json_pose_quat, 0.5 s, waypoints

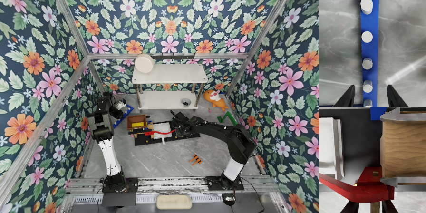R 310 -77 71, 32 5 -95, 12 -99 -1, 33. L 470 389 55, 19 -17 -97, -56 -83 3, 48. Camera -125 84 908, 63 -1 -78, -2 -100 0
{"right": {"position": [0.310, -0.077, 0.071], "rotation": [0.016, -0.985, -0.057, -0.163], "gripper": 0.033}, "left": {"position": [0.470, 0.389, 0.055], "rotation": [0.054, 0.949, -0.289, 0.118], "gripper": 0.048}}

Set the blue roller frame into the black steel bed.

{"right": {"position": [0.290, -0.085, 0.108], "rotation": [0.003, -0.987, -0.060, -0.148]}, "left": {"gripper": 0.049}}
